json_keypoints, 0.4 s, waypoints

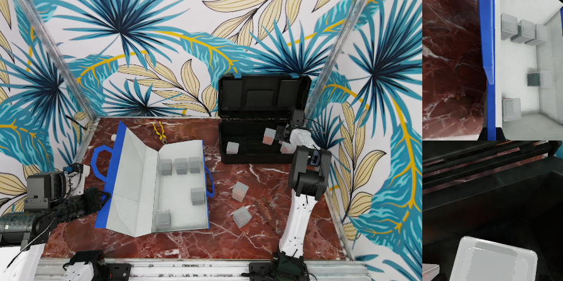R 572 -445 57, 58 -20 -79, -32 -95 1, 73. L 177 248 245, 60 -34 -73, 7 -88 47, 5. Camera -111 -66 884, 62 -1 -78, 0 -100 1
{"right": {"points": [501.9, -420.3, 151.2, 586.6, -400.9, 56.3, 557.0, -488.7, 57.2]}, "left": {"points": [105.2, 288.7, 332.4, 177.4, 236.9, 250.9, 175.7, 258.7, 239.3]}}

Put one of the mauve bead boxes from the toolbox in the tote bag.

{"right": {"points": [502.4, -421.2, 149.5, 583.6, -417.4, 56.2, 564.2, -474.3, 56.4]}, "left": {"points": [106.0, 289.9, 332.7, 177.3, 239.4, 249.9, 176.1, 257.0, 240.5]}}
